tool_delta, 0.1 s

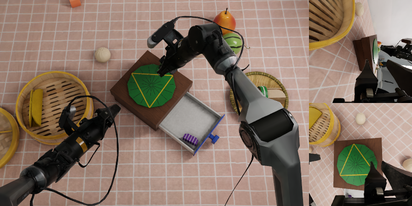R 18 827 458, -39 91 16, 63 14 77, 25. L -133 828 307, 51 45 73, 44 -87 22, 50. Camera 941, -2 93 38, 100 2 0

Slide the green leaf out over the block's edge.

R499501501500500499499 L500500500500500500499
